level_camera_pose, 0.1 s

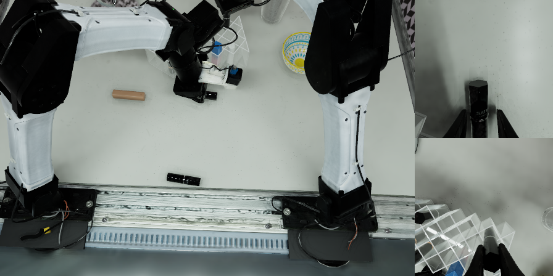R 53 581 576, -18 93 32, 88 0 47, 19. L -12 679 399, 25 97 -4, -16 0 -99, 35. Camera 699, 1 92 38, 100 -1 0
R513645394482593532588500547019 L497670350525597496484500401035

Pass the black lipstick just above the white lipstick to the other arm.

R513645394482593533588500547006 L497671350526597496484500401036
